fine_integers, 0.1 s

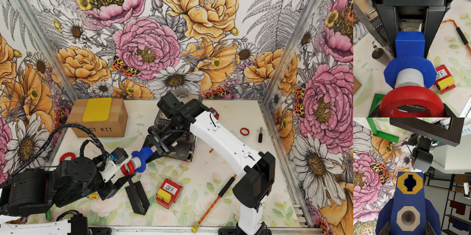R 188 57 304, -43 74 -53, -77 -60 -22, 32. L 134 113 327, 60 -54 -59, -76 -61 -22, 60. Camera -124 -52 883, 64 1 -77, 1 -100 -1
18845,5733,30380,-21499,8840,10232,3229,13369,11350,32698,23047,-12728,13027,6019

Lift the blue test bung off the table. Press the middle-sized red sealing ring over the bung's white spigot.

18880,5761,30385,-21492,8819,10211,0,13396,11423,32616,23076,-12762,13027,1975
